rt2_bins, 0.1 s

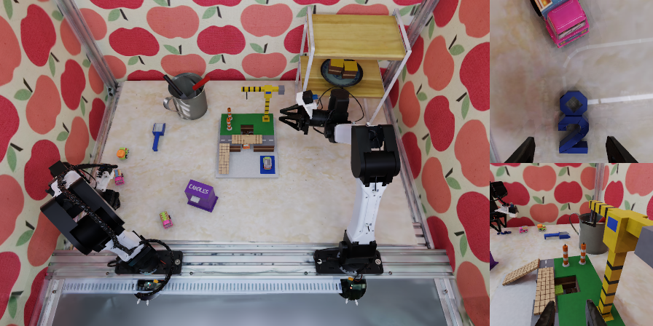R 457 -122 158, 18 98 -8, 98 -18 -1, 28. L 187 469 35, 18 -1 -98, -12 -99 -1, 64. Camera -177 -2 968, 48 1 -87, 0 -100 -1

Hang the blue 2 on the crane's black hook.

0 128 128 128 128 128 128 179 128 127 126 127 129 127 79
